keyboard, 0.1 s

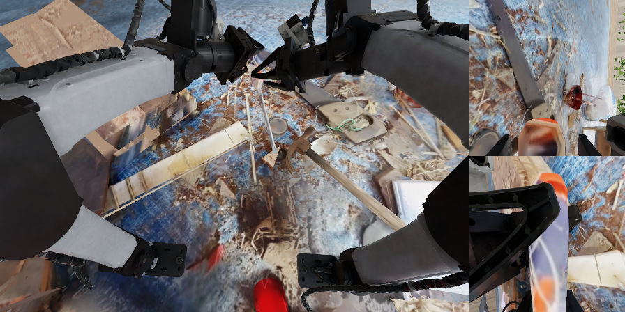R 41 366 336, -84 50 21, 53 84 10, 25. L 28 372 399, 69 50 52, 52 -84 12, 54. Camera 567, -4 93 38, 100 4 0

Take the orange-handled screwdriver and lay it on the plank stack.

R> x25 L> x5
